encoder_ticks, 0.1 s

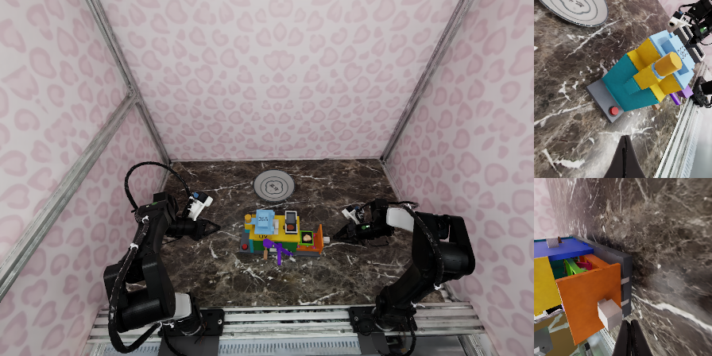R joints -8 96 46 -40 -53 -4, 265 -206 54, 8 79 -60, -4 -60 -80, 0. L joints 16 78 54 -64 55 45, 252 233 167, 24 -78 -57, -58 -59 56, 0. Camera -140 64 874, 66 -1 -75, -2 -100 0
1951,3146,2569,1592,1444,2007,0,2232,2934,2665,1318,2678,2560,0

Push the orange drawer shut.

1958,3154,2545,1606,1401,2017,0,2232,2934,2665,1318,2678,2560,0
